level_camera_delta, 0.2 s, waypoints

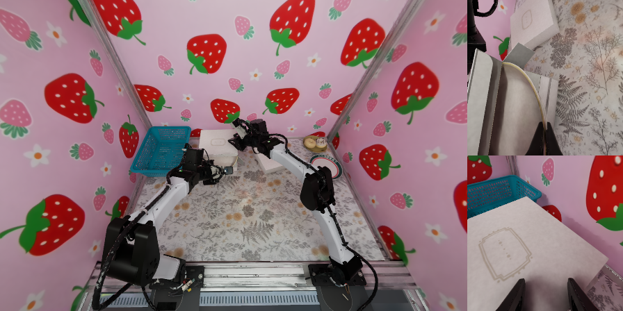R -5 610 618, -72 42 55, 60 -1 80, 45. L -61 631 429, 55 65 53, 11 57 -81, 3. Camera 798, 0 77 64, 100 0 0

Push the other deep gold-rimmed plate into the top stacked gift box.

R502509497497501498501 L498507510499498501497
